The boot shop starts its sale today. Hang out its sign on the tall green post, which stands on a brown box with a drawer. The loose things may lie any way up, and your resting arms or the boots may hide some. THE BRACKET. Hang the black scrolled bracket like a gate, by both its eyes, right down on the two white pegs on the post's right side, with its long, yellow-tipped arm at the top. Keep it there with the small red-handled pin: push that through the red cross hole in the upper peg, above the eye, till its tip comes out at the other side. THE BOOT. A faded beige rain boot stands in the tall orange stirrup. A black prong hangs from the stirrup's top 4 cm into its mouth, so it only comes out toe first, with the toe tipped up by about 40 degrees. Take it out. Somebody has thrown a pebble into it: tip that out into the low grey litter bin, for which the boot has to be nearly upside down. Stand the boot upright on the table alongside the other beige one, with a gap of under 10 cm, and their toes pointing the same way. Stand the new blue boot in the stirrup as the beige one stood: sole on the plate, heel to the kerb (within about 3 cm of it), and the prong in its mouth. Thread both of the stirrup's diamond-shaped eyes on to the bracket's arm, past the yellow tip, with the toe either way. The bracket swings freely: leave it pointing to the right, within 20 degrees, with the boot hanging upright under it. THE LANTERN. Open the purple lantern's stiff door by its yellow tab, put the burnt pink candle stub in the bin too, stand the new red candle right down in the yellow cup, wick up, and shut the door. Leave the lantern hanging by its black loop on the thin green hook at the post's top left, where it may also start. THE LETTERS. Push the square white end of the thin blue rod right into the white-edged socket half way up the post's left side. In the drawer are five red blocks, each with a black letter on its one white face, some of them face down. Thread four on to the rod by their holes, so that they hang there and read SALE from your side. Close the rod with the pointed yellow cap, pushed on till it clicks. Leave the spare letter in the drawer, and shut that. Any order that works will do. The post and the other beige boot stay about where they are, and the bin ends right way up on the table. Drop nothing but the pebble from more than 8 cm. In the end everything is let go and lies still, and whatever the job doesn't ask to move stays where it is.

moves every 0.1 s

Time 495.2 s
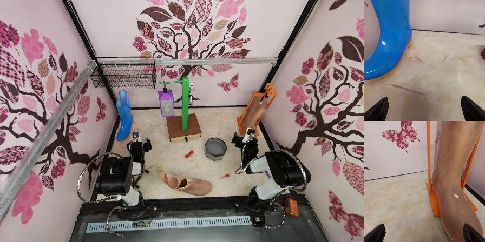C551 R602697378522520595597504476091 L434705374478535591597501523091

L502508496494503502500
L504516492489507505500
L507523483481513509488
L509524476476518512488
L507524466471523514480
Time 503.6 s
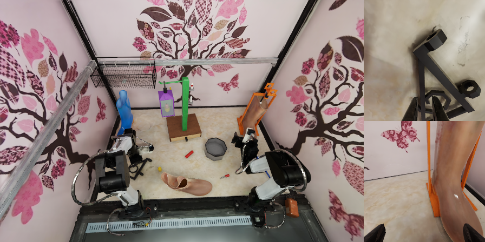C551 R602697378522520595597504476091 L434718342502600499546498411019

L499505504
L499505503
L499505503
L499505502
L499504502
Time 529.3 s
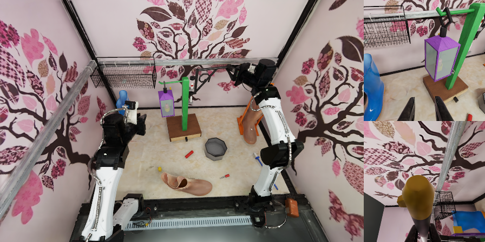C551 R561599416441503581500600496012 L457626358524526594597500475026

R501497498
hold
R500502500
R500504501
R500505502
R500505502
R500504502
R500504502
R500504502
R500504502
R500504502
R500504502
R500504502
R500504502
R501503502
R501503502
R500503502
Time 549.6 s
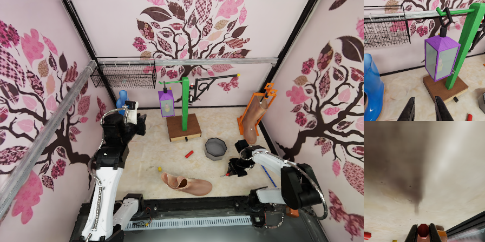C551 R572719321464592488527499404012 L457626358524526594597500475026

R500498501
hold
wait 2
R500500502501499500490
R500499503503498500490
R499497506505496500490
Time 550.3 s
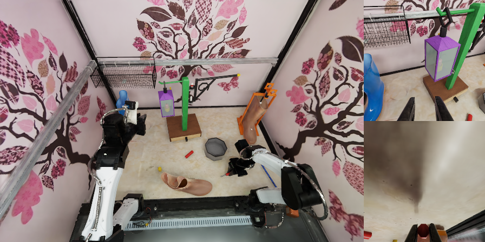C551 R572719322464593489528499404012 L457626358524526594597500475026

R499496508508494500490
R497494512510491499490
R497492514513490499490
R496491516514489499490
R496490517515490499490
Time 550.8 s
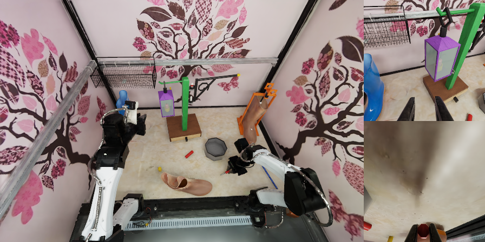C551 R571716324466594496537510408012 L457626358524526594597500475026

R495490517515490499490
R495490517515490499490
R495489517514490499490
R495489518514490499490
R495489518514490499490
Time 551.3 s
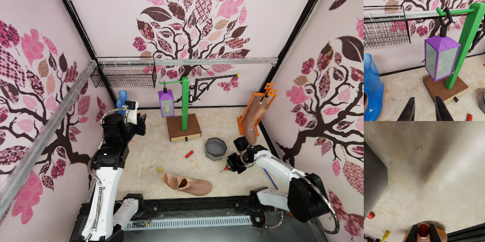C551 R569712328466594505547522415012 L457626358524526594597500475026

R495489518515490499490
R495489518515490499490
R494488518515490499490
R493486520517490499490
R493485521518490499490
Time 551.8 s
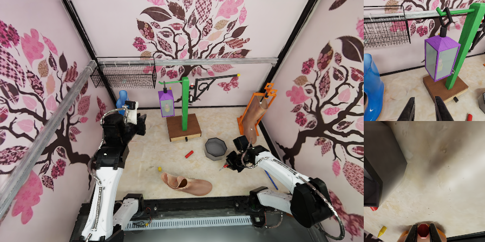C551 R568708331467593514557532424012 L457626358524526594597500475026

R492482523520488499490
R492481526521487498490
R489476530526484497490
R487471534530482497490
R483462539537478495490
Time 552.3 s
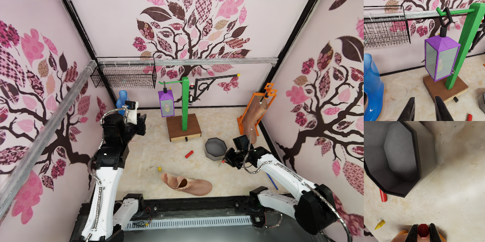C551 R564702337465589530570546445012 L457626358524526594597500475026

R481455544543475494490
R478449546546474492490
R478445546548474492490
R476442544549475491490
R475439543550476491490
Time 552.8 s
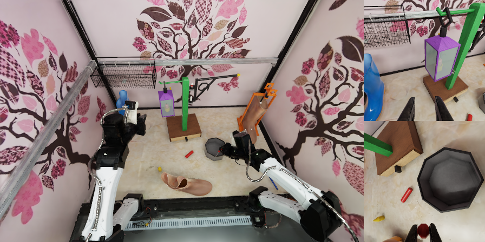C551 R557688348458571556585553495012 L457626358524526594597500475026

R474436540550477490490
R474434538551478489490
R474432534551479489490
R473430532552480489490
R473430529552481488490
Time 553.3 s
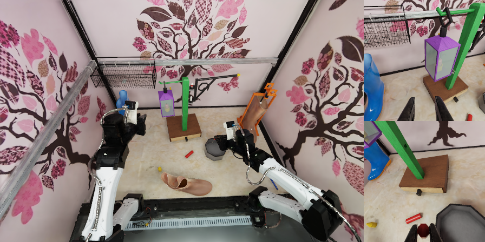C551 R549671358448544574586531542012 L457626358524526594597500475026

R472430526553481488490
R471428523554482488490
R470426519555482489490
R471425516556483489490
R471425513556484490490
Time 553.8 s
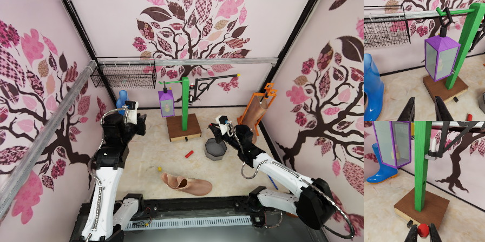C551 R540656366437515576575488565012 L457626358524526594597500475026

R473426510556486490490
R474428507557487490490
R475430505557488490490
R477433503557489491490
R479436502556491492490
